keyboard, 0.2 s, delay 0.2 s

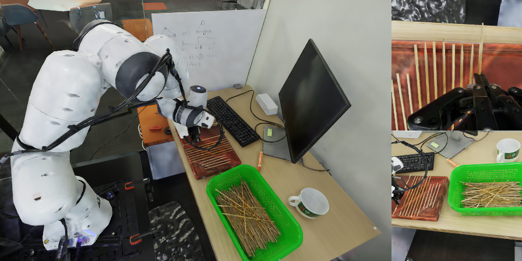R 31 798 642, -3 100 -1, -37 0 93, 3. Camera 875, 4 74 67, 100 -6 0

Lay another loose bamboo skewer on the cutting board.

> a1 f6 w1 x3
